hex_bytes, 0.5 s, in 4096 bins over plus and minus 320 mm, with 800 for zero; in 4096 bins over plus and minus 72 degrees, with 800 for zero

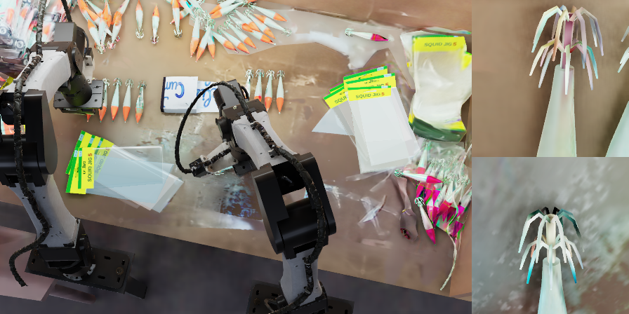R 16 1155 365, 0 100 -1, -39 1 92, 37. L -328 1151 484, 0 100 -1, 100 0 -1, 14. Camera 1168, 0 95 31, 100 0 0

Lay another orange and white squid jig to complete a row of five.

8028028007FA8017F9EC87FD7FA8048027FF7FBB65
